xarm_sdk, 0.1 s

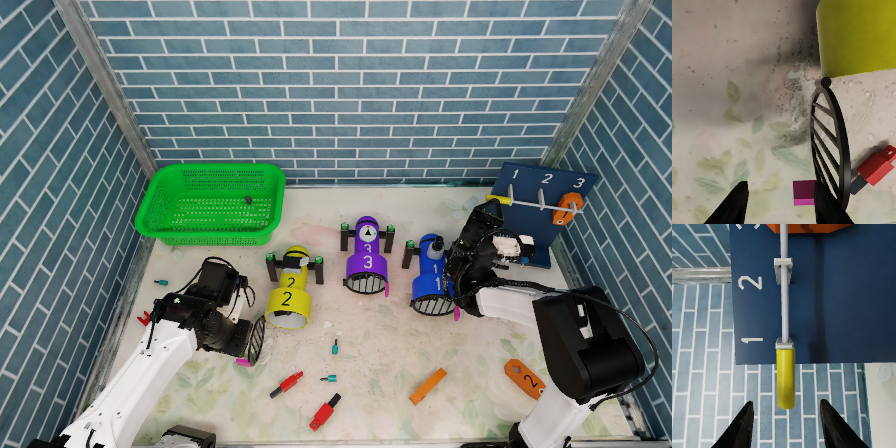R 468 -308 215, 83 -55 -1, -1 0 -100, 48. L 217 255 106, 24 -5 -97, -22 -97 -1, 45. Camera -106 45 886, 63 0 -78, -1 -100 0
right.set_servo_cartesian([467.7, -307.7, 214.7, -90.3, -0.1, -123.4])
right.set_gripper_position(432)
left.set_servo_cartesian([217.2, 254.8, 106.3, -179.6, -14.4, -13.0])
left.set_gripper_position(404)

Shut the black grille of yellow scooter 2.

right.set_servo_cartesian([467.7, -307.8, 214.9, -90.3, 0.0, -123.5])
right.set_gripper_position(420)
left.set_servo_cartesian([210.9, 254.9, 100.8, -179.5, -14.1, -12.5])
left.set_gripper_position(407)
